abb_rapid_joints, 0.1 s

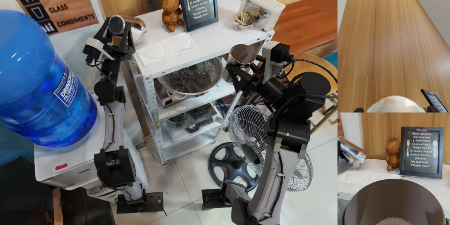R joints -21 66 101 -29 -54 4, 290 -158 65, 83 55 7, 55 -83 0, 63. L joints 7 96 90 66 23 -30, 424 178 104, 52 -34 78, -49 -87 -5, 64. Camera -83 47 458, 50 0 -87, -5 -100 -2
T_ROB_R: MoveAbsJ [-20.7,66.4,101.4,-28.9,-53.9,3.9], vmax, fine, tool0;
T_ROB_R: g_MoveTo 62.8;
T_ROB_L: MoveAbsJ [7.0,95.9,89.7,65.9,22.7,-29.6], vmax, fine, tool0;
T_ROB_L: g_MoveTo 63.9;

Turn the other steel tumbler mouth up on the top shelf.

T_ROB_R: g_MoveTo 21.7;
T_ROB_L: MoveAbsJ [9.0,91.6,84.9,59.5,26.9,-30.9], vmax, fine, tool0;
T_ROB_L: g_MoveTo 60.9;
